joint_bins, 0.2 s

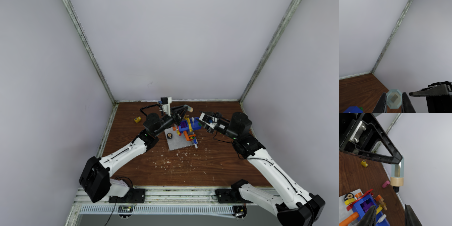R joints 25 59 58 -7 -22 -41, 297 -95 369, 67 73 -14, 64 -46 61, 39. L joints -39 80 59 33 14 -32, 329 -16 396, 58 -79 19, -76 -44 47, 21. Camera -130 49 910, 64 2 -77, 0 -100 -2

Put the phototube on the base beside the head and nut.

127 128 128 129 126 128 106 126 130 128 130 128 128 22
